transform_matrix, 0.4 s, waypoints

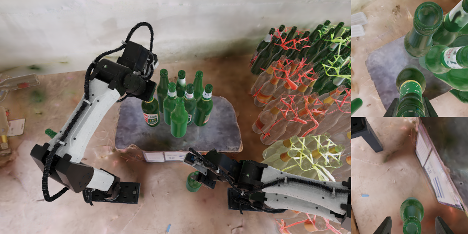R 84 -41 72, 19 59 -78, 95 -32 -1, 52. L 313 150 256, 42 -17 -89, -39 -92 -1, 28. Camera -99 26 871, 45 2 -89, 6 -100 0
right matrix: 0.258 0.946 0.193 0.084 0.740 -0.323 0.590 -0.041 0.621 -0.009 -0.784 0.072; gripper: 0.052
left matrix: 0.820 -0.387 0.422 0.313 -0.349 -0.922 -0.169 0.150 0.454 -0.009 -0.891 0.256; gripper: 0.028

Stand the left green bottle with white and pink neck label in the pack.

right matrix: 0.265 0.942 0.206 0.084 0.741 -0.335 0.582 -0.042 0.617 -0.002 -0.787 0.070
left matrix: 0.806 -0.373 0.459 0.318 -0.327 -0.928 -0.181 0.148 0.493 -0.004 -0.870 0.262; gripper: 0.000
